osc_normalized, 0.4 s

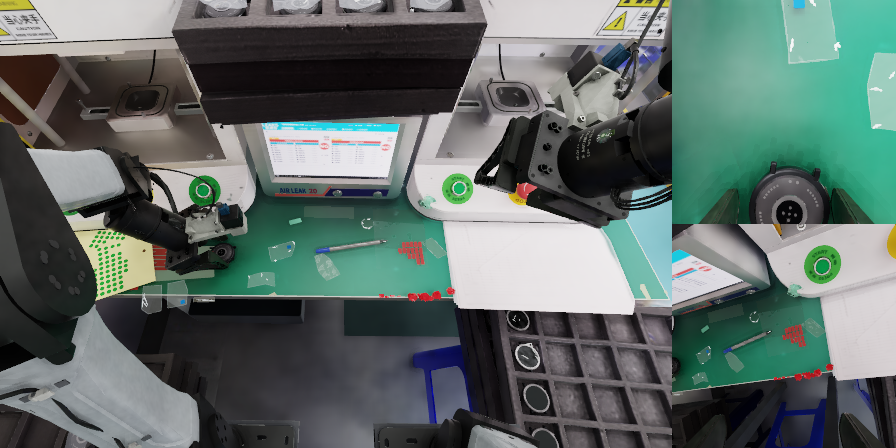R 272 -190 267, 41 19 -89, -21 -93 -29, 69. L 308 219 14, 9 -47 -88, -98 -19 0, 57. Camera 55 4 548, 51 0 -86, 1 -100 0

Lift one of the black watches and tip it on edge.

[-0.003, 0.093, -0.143, 0.330, 0.165, -0.177, -0.49, 0.011, 0.005, 0.040, 0.021, -0.041, 0.003, 0.23]
